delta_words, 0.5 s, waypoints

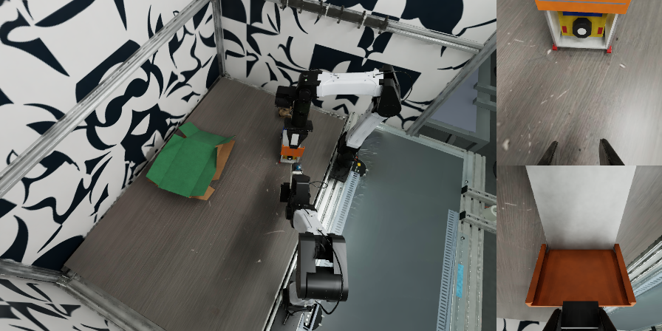R 181 789 555, -5 93 -36, 99 1 -11, 29. L 171 882 420, 3 69 73, 100 1 -5, 35. Camera 944, 0 87 50, 100 0 0

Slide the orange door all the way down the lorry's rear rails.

R down 11 tipaway 0 close 14 L right 0 open 1
